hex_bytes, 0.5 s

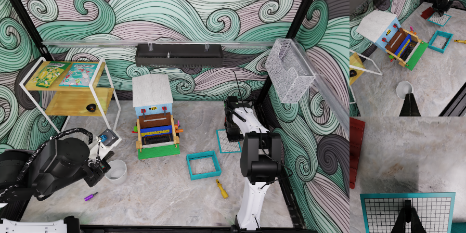R 282 796 533, 25 96 11, 4 10 -99, 8. L -187 503 285, 40 62 67, 66 31 -68, 0. Camera 885, 0 76 65, 100 0 0

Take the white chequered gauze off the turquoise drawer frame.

83297A9C77247AA6ABFFF800800800800800800FFF
